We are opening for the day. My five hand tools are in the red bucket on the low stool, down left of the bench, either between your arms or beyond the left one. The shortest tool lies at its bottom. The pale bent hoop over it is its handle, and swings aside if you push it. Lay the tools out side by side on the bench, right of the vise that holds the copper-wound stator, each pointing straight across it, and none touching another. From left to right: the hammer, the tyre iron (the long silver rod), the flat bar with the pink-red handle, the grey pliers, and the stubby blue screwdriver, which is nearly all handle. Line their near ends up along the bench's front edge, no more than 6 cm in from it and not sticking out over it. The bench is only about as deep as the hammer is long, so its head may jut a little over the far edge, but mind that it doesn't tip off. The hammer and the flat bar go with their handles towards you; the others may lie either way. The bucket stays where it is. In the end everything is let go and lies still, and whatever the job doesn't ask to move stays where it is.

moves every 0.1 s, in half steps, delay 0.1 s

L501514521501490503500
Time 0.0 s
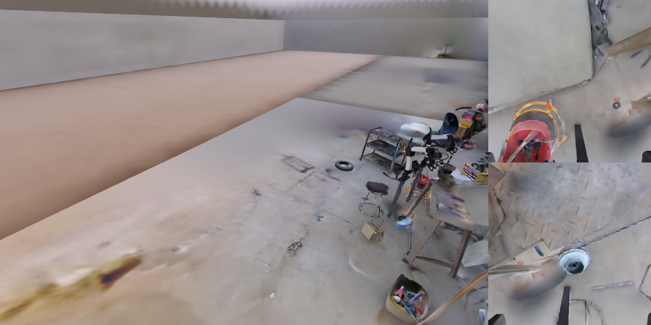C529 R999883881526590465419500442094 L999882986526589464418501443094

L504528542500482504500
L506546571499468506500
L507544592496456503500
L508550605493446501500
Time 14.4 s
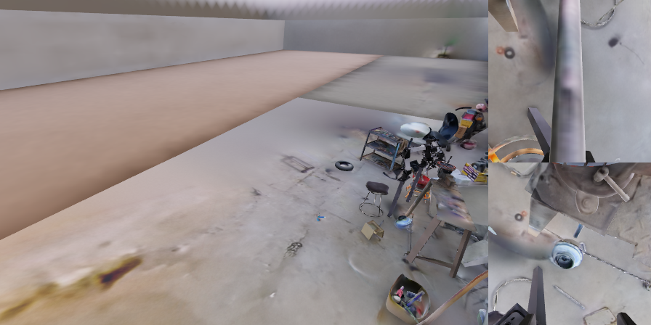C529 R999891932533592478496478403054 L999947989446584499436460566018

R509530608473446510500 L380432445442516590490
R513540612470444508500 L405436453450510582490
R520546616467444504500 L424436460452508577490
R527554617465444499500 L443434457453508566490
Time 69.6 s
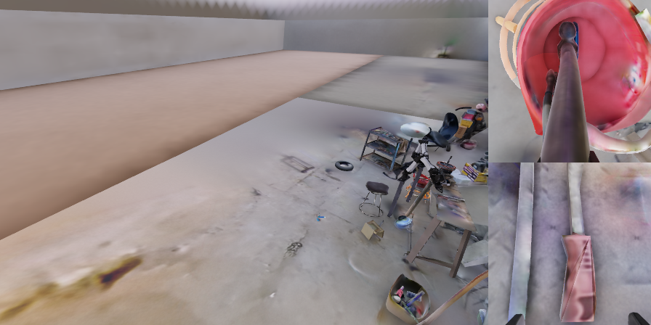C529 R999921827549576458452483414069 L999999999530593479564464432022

R547466653455436549500 L573466457526484530490
R540488654457436553500 L579468464527484526490
R532502652457434553500 L581462470522484524490
R529506649455434552500 L581454474522482519490
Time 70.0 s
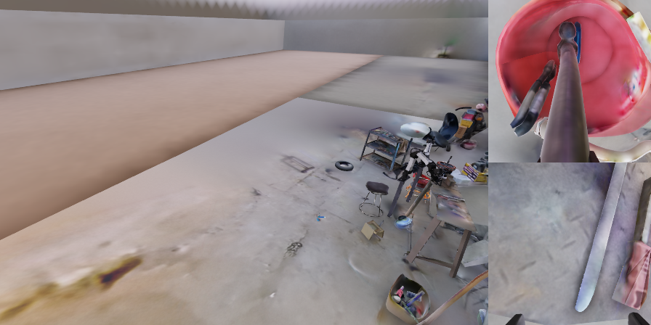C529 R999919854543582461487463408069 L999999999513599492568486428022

R527510643457432548500 L567432481516482512490
R527514639456432546500 L558408485512484508490
R529520635458432542500 L537388496507484503490
R531524634459432540500 L526378506506488501490
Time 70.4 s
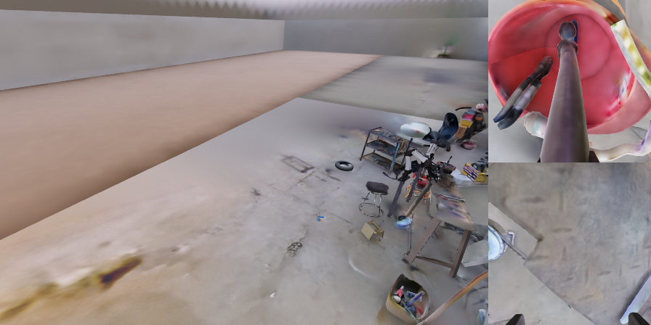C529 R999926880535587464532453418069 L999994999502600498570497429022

R538524626461434537500 L514386513506490501490
R541524619460436532500 L507398514506494501490
R540524612461440526500 L506422516506496501490
R540522607464444520500 L506442516506496501490
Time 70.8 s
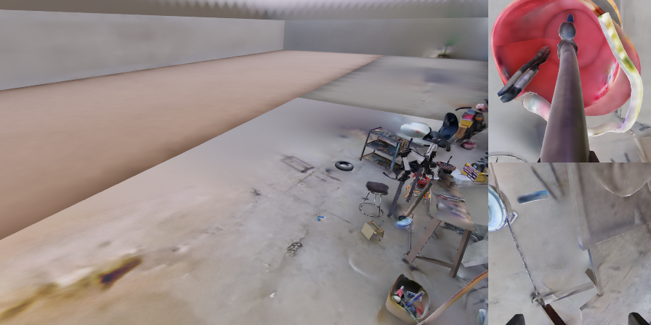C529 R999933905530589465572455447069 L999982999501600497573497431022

R541520606464446516500 L509454518507496499490
R544520607465448512500 L514458522508496497490
R546534617463446513500 L519458525509498495490
R548538622462446511500 L523458526512498494490
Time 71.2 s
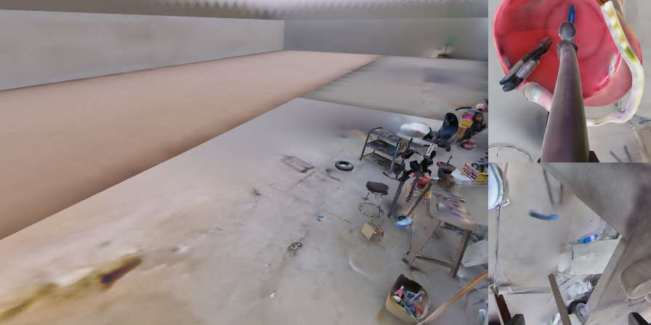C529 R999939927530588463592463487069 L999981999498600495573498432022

R554540629461446504500 L523462526512498493490
R562536636462446495500 L518470522510498494490
R573528645466446488500 L513484515507500494490
R581524656468444483500 L506496507
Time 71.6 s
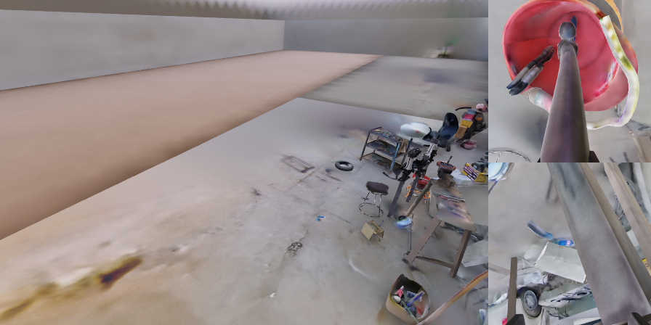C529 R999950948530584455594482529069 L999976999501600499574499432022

R577526660472446480500 L496502498
R567532662472444480500 L495504496
R557534660469444481500 L497504496
R551536659469444481500 L499504497
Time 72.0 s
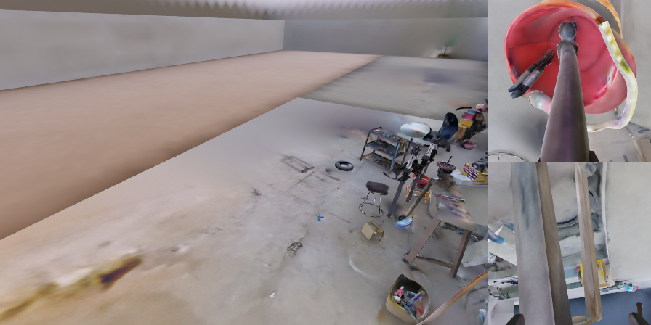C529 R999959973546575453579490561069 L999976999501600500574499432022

R544530645473450483500 L498504499
R537524628475454484500 L498504499
R530512600481464484500 L498504499
R525508583483470485500 L499504497
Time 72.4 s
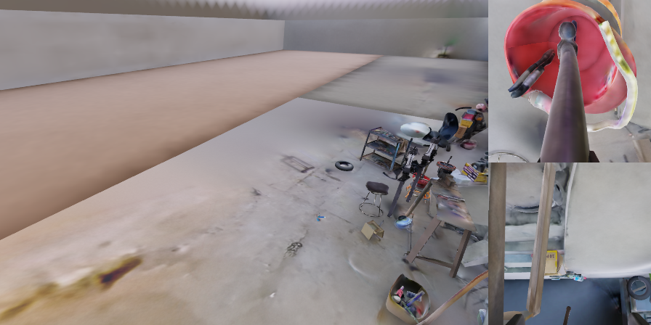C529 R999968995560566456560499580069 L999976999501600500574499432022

R519496553490480489500 L499504497
R517490535496488489500 L499504497
R513484519500492491500
R512486517502494490500
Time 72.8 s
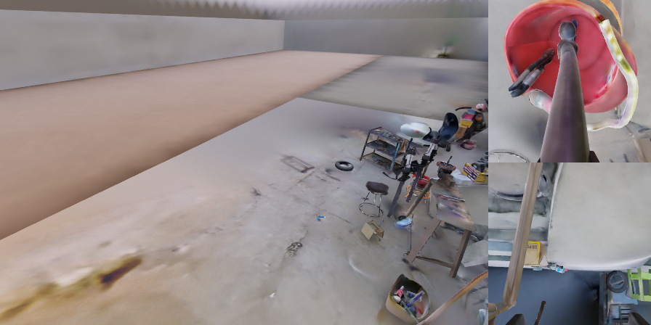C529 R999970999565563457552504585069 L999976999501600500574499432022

R511486519502496490500
R509488518504496491500 L503502504
R508488515503496493500 L503502504
R505492513503498495500
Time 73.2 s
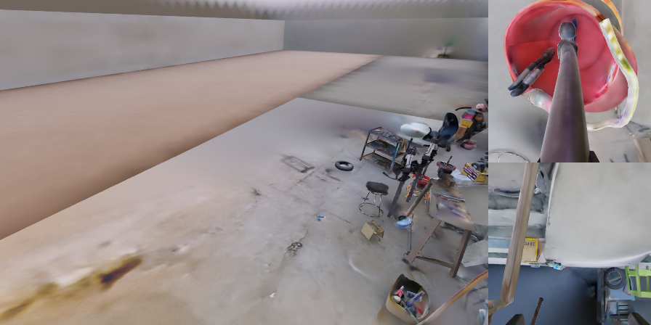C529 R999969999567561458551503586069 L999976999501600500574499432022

R505492509
R502494505
hold
hold
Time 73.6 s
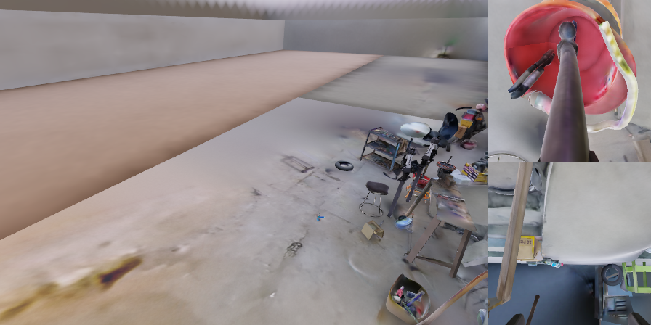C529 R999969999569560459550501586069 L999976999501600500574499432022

hold
L496482500498500504490
L491464500496498503490
L488436501496498505490
L485408499496496505490
L490380498
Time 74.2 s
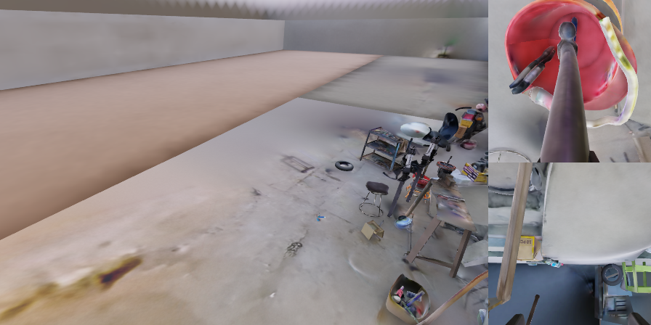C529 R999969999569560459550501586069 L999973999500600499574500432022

L494366493
L507360466499506502490
L517360437499514502490
L519376399496526505490
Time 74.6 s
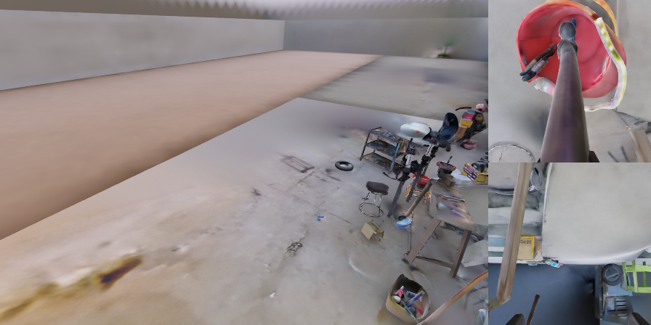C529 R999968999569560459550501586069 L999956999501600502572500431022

L517392371492530507490
L503416353491534509490
L492430348491534509490
L478444346494534508490
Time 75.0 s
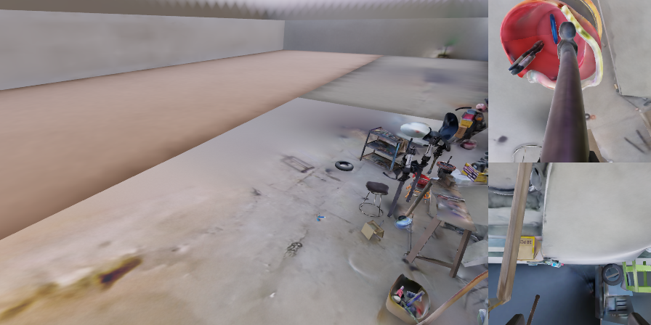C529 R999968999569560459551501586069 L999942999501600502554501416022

L470452349497534507490
L458464354497534505490
L447474360497534505490
L428482366499536506490
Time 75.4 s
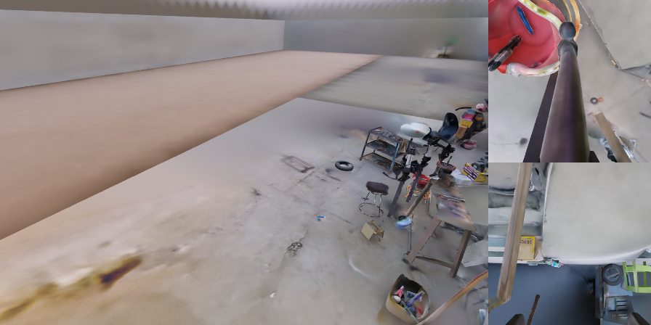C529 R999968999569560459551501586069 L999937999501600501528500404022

L414488373500538509490
L397490385500540509490
L388492396502540510490
L377490409503542508490
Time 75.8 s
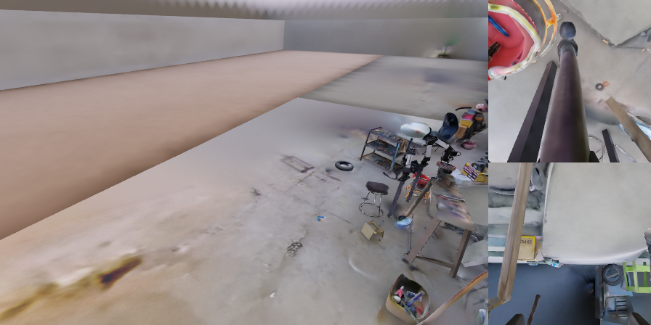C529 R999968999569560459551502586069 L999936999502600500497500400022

L371490417503544508490
L364490433504546506490
L359490447504548506490
L354492466506550505490
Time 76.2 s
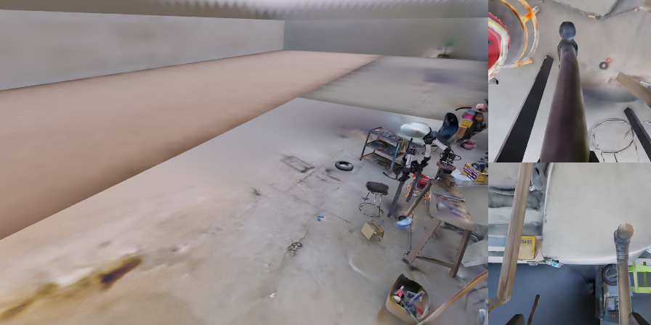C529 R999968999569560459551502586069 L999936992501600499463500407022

L354492482506552505490
L363492499507554503490
L373492511507556503490
L390492521508556502490
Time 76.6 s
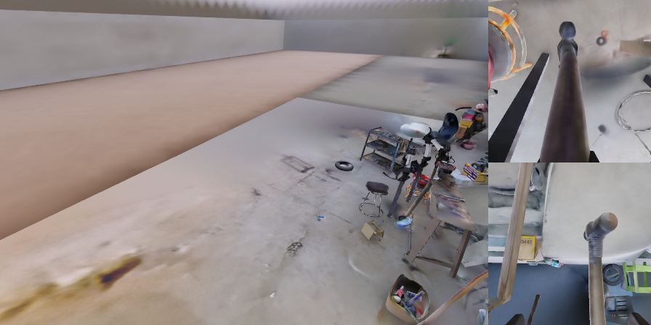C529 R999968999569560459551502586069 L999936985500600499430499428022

L403494527507558499490
L417494529507560499490
L426494531507566499490
L436494532507570499490
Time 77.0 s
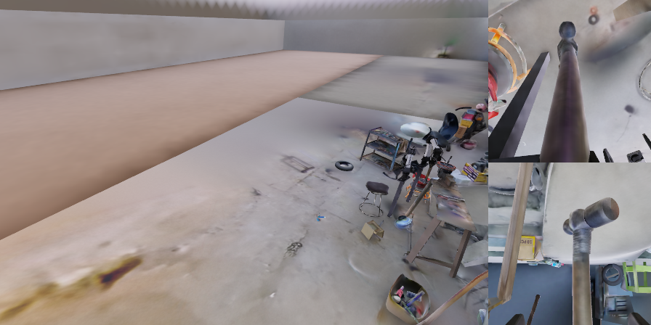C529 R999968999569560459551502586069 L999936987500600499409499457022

L438492533507572499490
L444490533506574501490
L447490532506576501490
L452488531505576503490
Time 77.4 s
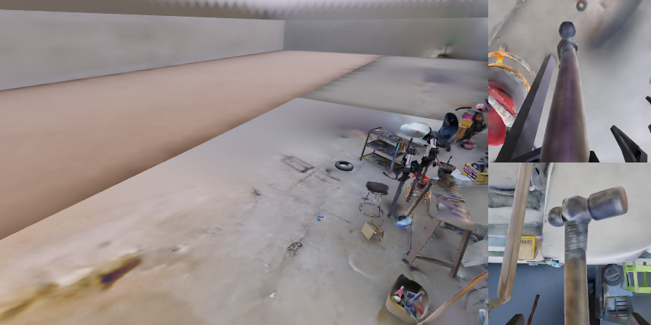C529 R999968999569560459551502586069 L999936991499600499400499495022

L454484527505574503490
L459482525505568504490
L463480522505564504490
L466480519506556505490
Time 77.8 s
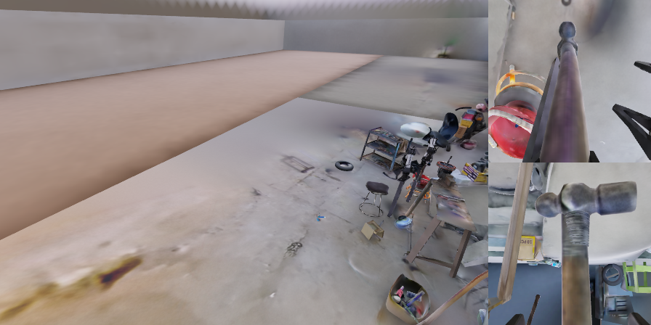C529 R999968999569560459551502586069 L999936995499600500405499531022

L468478516506550505490
L472478513505540504490
L475478510505534504490
L480480508505522504490
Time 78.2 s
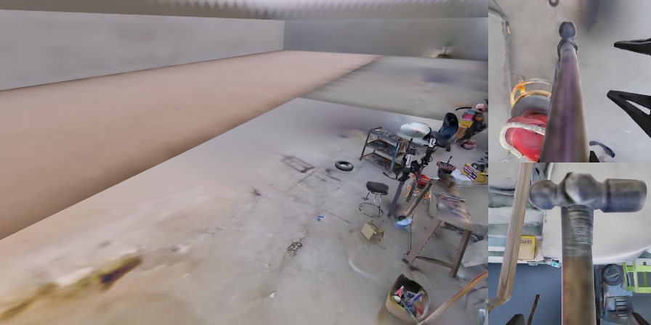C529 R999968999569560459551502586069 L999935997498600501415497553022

L485482504505514504490
L488482503505506503490
L488482501505504503490
L488482501
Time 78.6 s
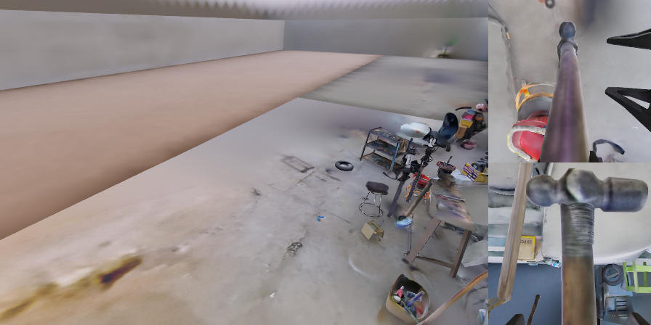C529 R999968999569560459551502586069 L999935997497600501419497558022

L488482501
L489486504
L493492506
L497498505
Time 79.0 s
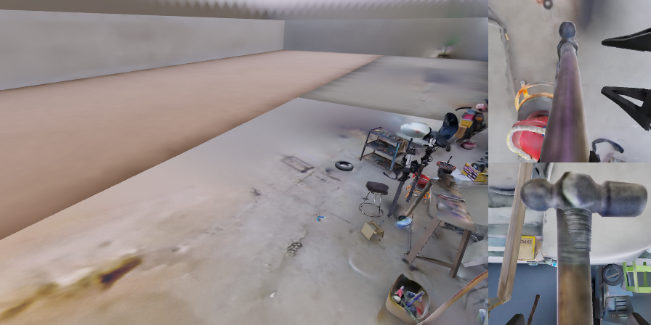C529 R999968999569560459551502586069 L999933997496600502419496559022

L502500505
L503502504
hold
hold
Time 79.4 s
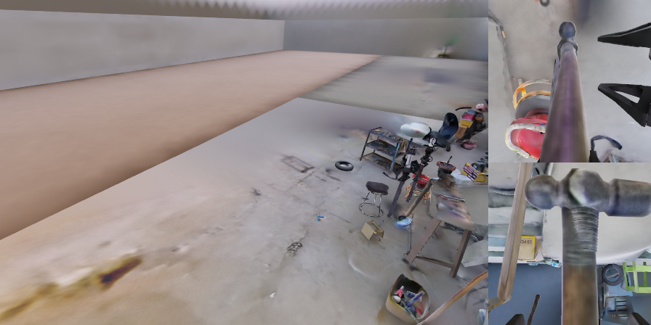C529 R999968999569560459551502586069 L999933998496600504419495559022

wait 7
R505512503
R509526504500500496500
R517540501499502493500
R523556498499502493500
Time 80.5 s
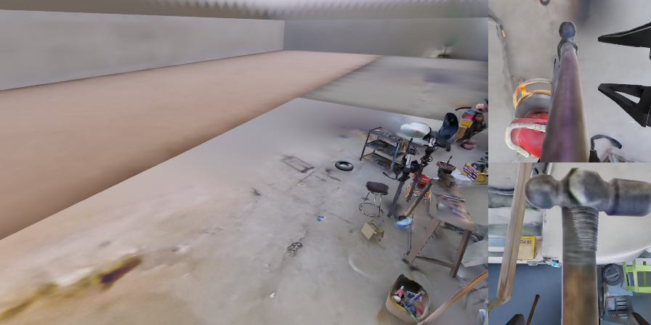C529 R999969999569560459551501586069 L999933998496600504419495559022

R534564485496502494500
R542558476496502494500
R550548473496500494500
R550544469496500494500
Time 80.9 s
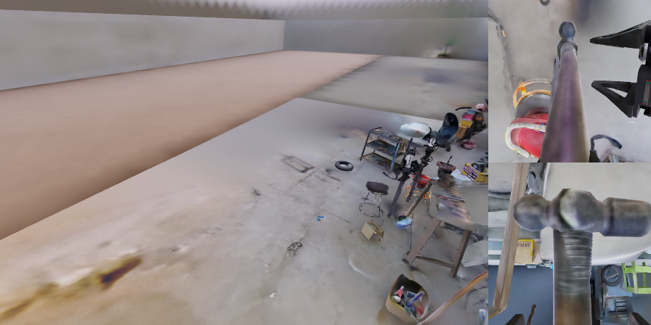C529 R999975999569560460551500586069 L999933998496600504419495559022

R534538474495500496500
R525540474493498497500
R519540474492498498500
R516542470492500498500
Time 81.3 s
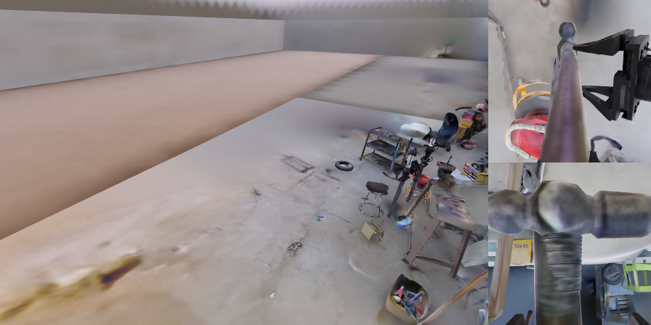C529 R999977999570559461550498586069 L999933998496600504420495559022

R516542466492502498500
R514540467492502498500
R513540468491500500500
R513538468491500500500
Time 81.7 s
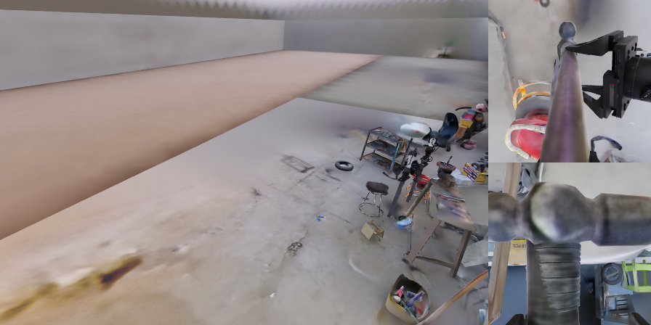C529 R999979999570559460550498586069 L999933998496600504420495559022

R511538468491500500500
R506536469493502501500
R502534472493502501500
R499532475493502501500
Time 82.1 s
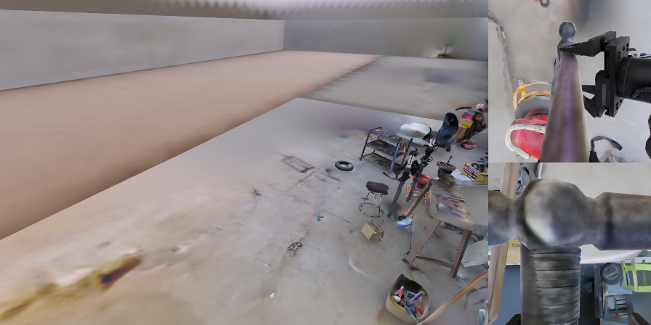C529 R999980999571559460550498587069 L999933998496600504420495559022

R499532475493502501500
R499532475493502501500
R499532475494502499500
R498526477494502499500
R499512484
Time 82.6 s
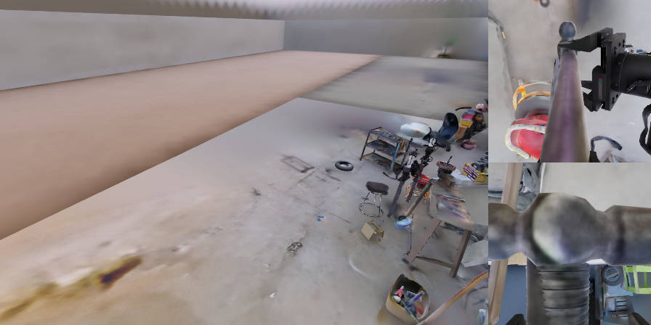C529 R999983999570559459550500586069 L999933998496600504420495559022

R503500495
R504494500
hold
hold
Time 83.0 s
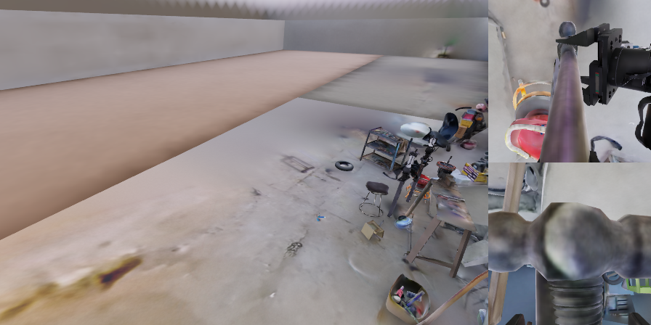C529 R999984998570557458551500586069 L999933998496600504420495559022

hold
hold
R495498497499500502460
R490496498499500502460
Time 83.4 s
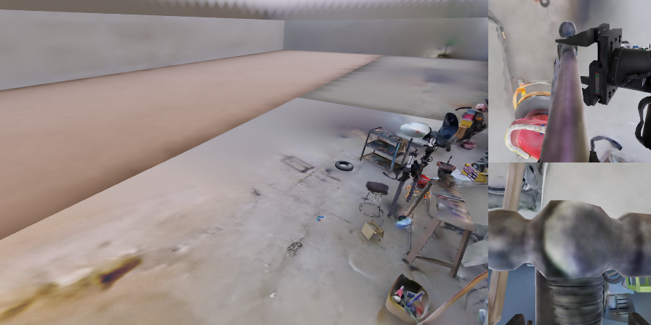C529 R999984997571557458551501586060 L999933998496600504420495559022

R492496498500500500460
R496494505503498499466
R496494505503500499467
R496494505504500500467
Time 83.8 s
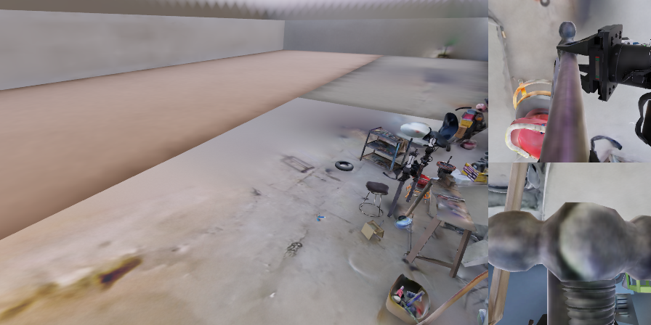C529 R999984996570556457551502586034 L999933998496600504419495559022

R497494507
R498494508
R498494508
R499494506
R499494506
R501494507
R503494508
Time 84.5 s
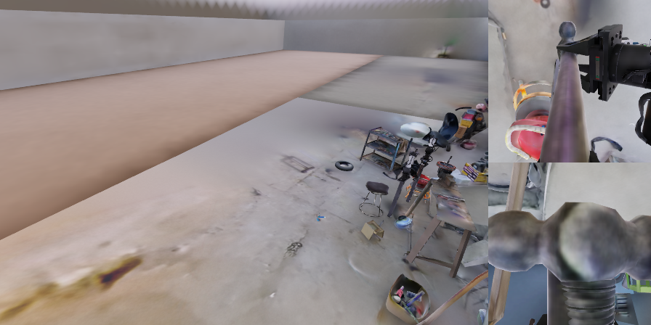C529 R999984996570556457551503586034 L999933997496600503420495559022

R503494508
R503494508
R503494508
R503494508
R504494506
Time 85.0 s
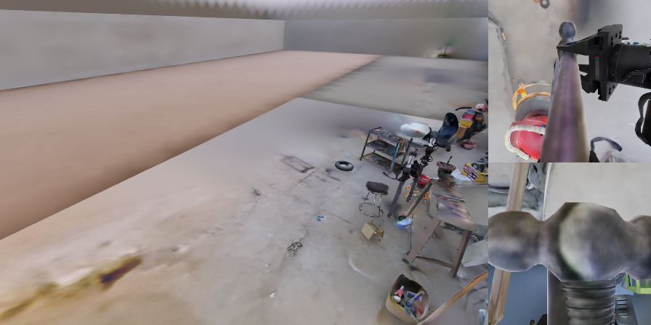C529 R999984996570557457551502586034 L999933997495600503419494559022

R504494506
R505494504
R505494504
R505494503
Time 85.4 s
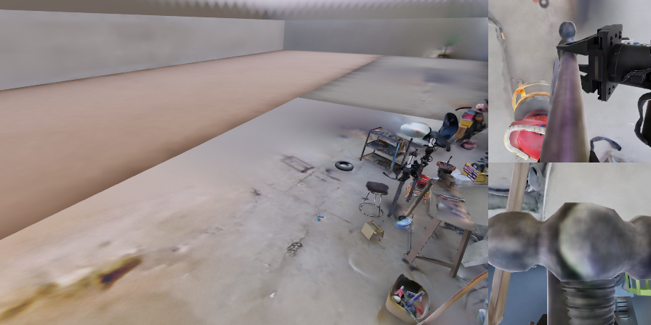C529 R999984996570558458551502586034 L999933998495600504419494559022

R516472508502502487490 L509506504503500495540
R528448511501504479490 L515514510504500491540
R538424514500506467490 L520514514506500487540
R553392510493508455490 L525514516510500485524
R553392510491508454490 L524492514509500486518
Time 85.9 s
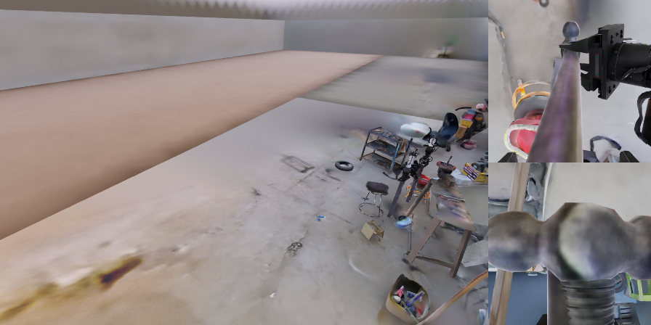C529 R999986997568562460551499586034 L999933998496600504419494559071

R551396509490508455490 L522470510508500488507
R548406507490508460490 L514440502505500489500
R545414508491506463490 L512422499504502491500
R543416507490506464490 L516420503507502490500
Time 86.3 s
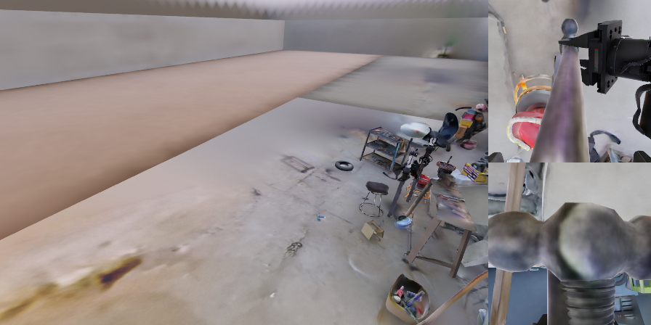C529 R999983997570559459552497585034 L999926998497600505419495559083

R543416507490506464490 L523426508510502487500
R541420506490506464490 L525458512511502485500
R534430503490504469490 L525488512511502485500
R523448493488504474490 L523510513511502485500
